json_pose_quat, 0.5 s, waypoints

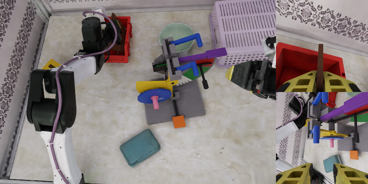R 278 -120 306, 40 76 -51, 13 -60 -79, 25. L 604 241 104, 90 -17 -40, -1 -93 37, 5. Camera -2 15 853, 40 14 -91, 6 -99 -13
{"right": {"position": [0.278, -0.120, 0.306], "rotation": [0.446, -0.869, 0.034, -0.211], "gripper": 0.025}, "left": {"position": [0.604, 0.241, 0.104], "rotation": [0.163, 0.831, 0.097, 0.523], "gripper": 0.005}}

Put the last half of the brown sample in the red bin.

{"right": {"position": [0.277, -0.121, 0.306], "rotation": [0.444, -0.872, 0.032, -0.205], "gripper": 0.026}, "left": {"position": [0.604, 0.240, 0.104], "rotation": [0.168, 0.831, 0.095, 0.522], "gripper": 0.032}}
